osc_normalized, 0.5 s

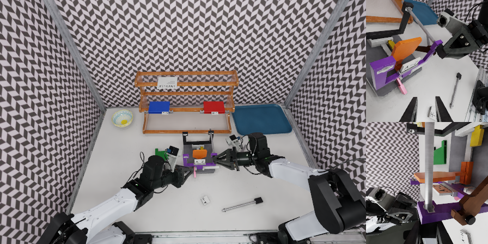R 289 -67 135, 14 93 -33, -1 -33 -94, 21. L 242 56 141, 45 -78 -43, -58 -62 52, 25. Camera -104 64 875, 64 1 -77, -1 -100 -2

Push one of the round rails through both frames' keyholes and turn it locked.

[-0.049, -0.038, -0.062, 0.324, 0.038, 0.016, 1.00, 0.000, 0.000, 0.000, 0.000, 0.000, 0.000, 0.48]
